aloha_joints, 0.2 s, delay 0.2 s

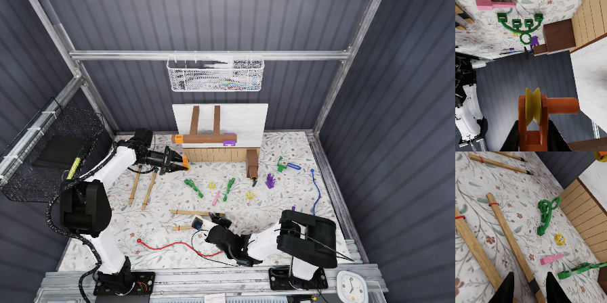R joints 72 94 25 39 36 -18, 206 14 76, 77 49 -41, 63 -55 54, 31. L joints -7 106 85 -50 66 -98, 367 101 214, 2 -92 -38, 98 -7 20, 25. Camera -131 -53 891, 64 -2 -77, -2 -100 0
[-0.123, 1.847, 1.492, -0.872, 1.158, -1.719, 0.27, 1.260, 1.645, 0.442, 0.688, 0.620, -0.317, 0.34]

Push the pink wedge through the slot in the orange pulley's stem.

[-0.105, 1.882, 1.693, -1.050, 1.266, -1.905, 0.00, 1.321, 1.775, 0.723, 0.234, 0.998, 0.397, 0.34]
